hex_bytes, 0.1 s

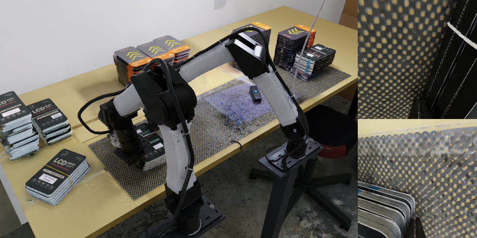R -105 792 953, -39 92 -4, 75 33 58, 0. L -136 796 789, 15 98 12, 68 -19 71, 0. Camera 816, 0 61 79, 100 1 0

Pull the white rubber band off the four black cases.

7FB7FB7FA7F98067FCFFF800800800807801805FFF
